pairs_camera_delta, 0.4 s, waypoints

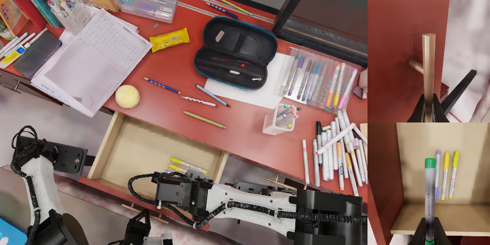R 17 194 840, -10 14 99, 33 -93 16, 11. L -123 295 922, 24 -53 81, -25 77 58, 9. Camera 1027, 0 -17 -99

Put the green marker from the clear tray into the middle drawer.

R: position x=-18 y=+10 z=+76 rotation rx=+1.7 ry=-4.3 rz=+2.0 grip=-11 | L: position x=+0 y=+0 z=+0 grip=-9
